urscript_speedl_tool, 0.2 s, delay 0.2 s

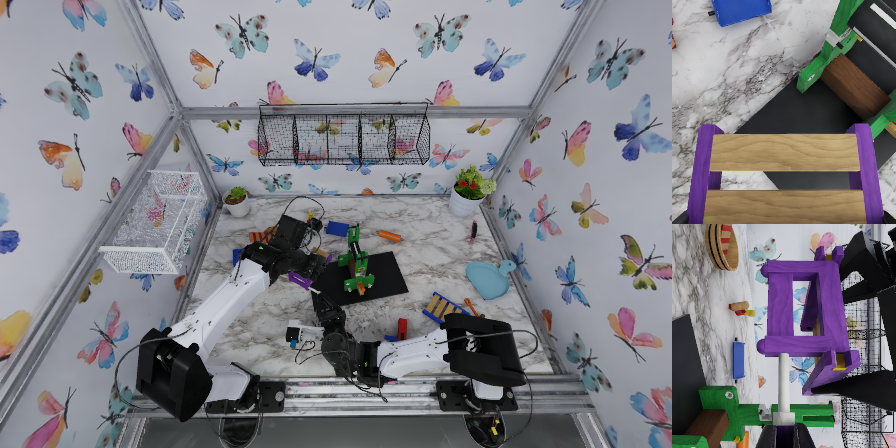R -38 716 321, -34 12 93, 6 -99 14, 10. L -72 691 428, 31 81 49, 86 -2 -52, 83. Camera 881, 0 78 63, 100 0 0

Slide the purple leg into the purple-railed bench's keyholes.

speedl(in_tool([-0.006, -0.005, 0.001, 0.01, -0.01, -0.01]), a=5) # right
rq_move(255) # right
speedl(in_tool([0.000, 0.000, 0.000, 0.00, 0.00, 0.00]), a=5) # left
rq_move(142) # left
